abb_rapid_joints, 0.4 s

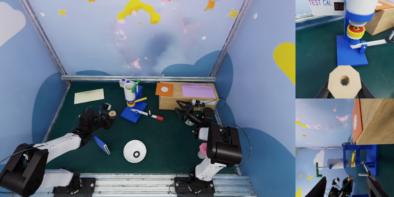R joints -11 95 30 59 -57 86, 388 -245 182, 71 70 -4, -4 -2 -100, 66. L joints -18 77 28 21 13 3, 344 148 134, 75 -49 -44, -53 -85 4, 40. Camera -131 -47 880, 63 -2 -77, -1 -100 2
T_ROB_R: MoveAbsJ [-11.0,94.6,30.3,59.1,-56.8,86.0], vmax, fine, tool0;
T_ROB_R: g_MoveTo 66.0;
T_ROB_L: MoveAbsJ [-18.2,76.6,27.9,21.4,13.5,3.4], vmax, fine, tool0;
T_ROB_L: g_MoveTo 40.2;

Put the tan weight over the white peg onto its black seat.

T_ROB_R: g_MoveTo 67.0;
T_ROB_L: MoveAbsJ [-33.5,72.5,34.1,12.3,-7.1,-8.5], vmax, fine, tool0;
T_ROB_L: g_MoveTo 28.4;
